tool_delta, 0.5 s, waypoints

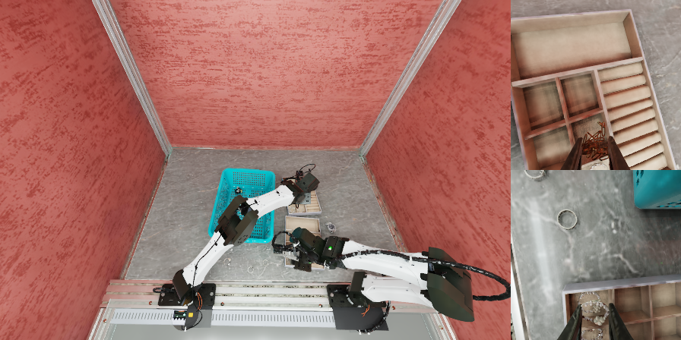R 142 834 246, -38 90 19, 15 -15 98, 27. L 214 833 517, 27 84 47, 96 -21 -18, 25. Camera 880, 0 77 63, 100 0 0

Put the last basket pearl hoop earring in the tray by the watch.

R489496512503493500497 L496498505500500501496
